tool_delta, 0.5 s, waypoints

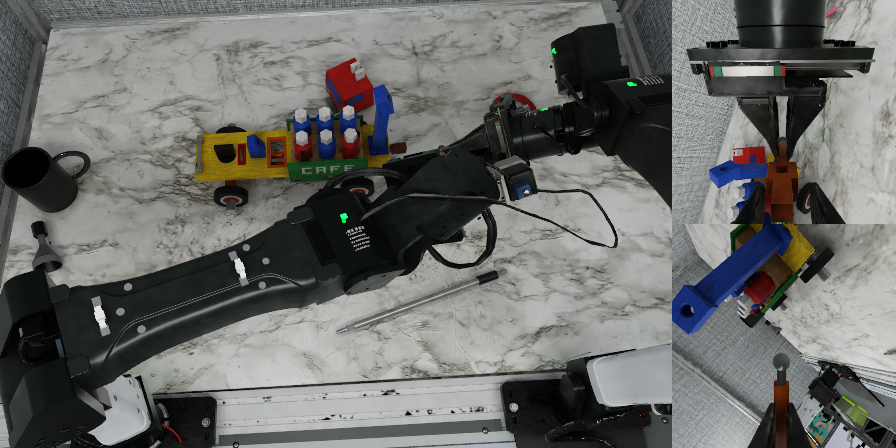R 142 586 339, -85 53 7, 33 63 -70, 8. L 122 547 290, 41 57 71, 34 63 -70, 30. Camera 790, -1 93 38, 100 1 0

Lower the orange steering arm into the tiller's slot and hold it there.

R500500500500500500492 L499499503501500500499
